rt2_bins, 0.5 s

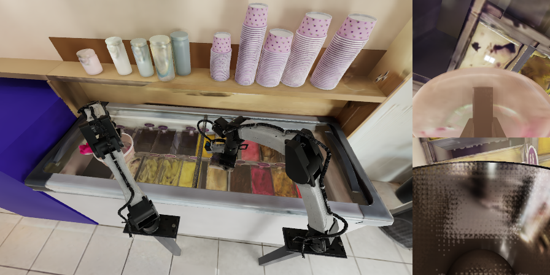R 298 22 80, 2 6 -100, 99 -16 1, 88. L 352 611 48, -8 -4 -100, 44 -90 0, 16. Camera -161 77 783, 64 7 -76, 10 -100 0

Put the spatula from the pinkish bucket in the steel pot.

0 130 125 134 188 124 136 66 124 126 147 132 123 128 255
